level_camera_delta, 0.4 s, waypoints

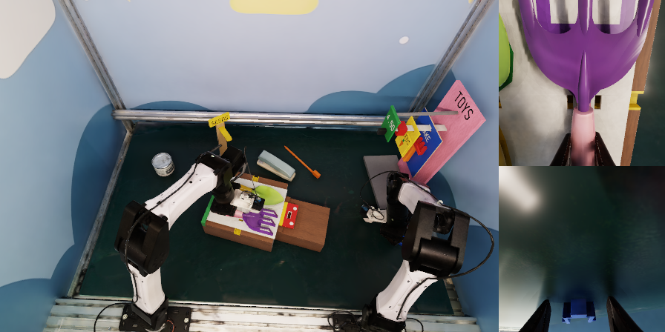R 477 948 358, 30 93 -22, 60 -1 80, 51. L -66 854 408, 16 99 -5, -27 0 -96, 22. Camera 963, -1 83 56, 100 1 0

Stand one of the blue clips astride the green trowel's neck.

R500500500499501501501 L499490497498500501488
